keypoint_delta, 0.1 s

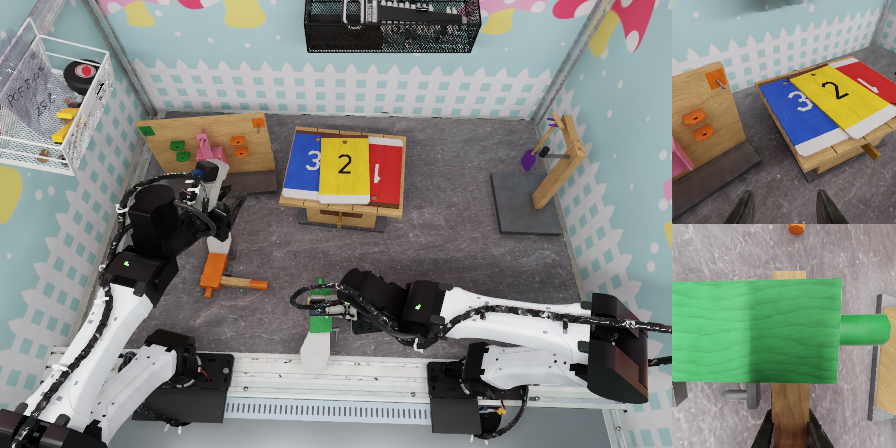R 23 804 270, -43 81 40, -1 -45 90, 18. L -197 667 435, 50 35 80, 85 0 -53, 37. Camera 922, 0 87 48, 100 0 0

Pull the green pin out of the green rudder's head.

R499483499475461548476470512 L508481484528507460534509483
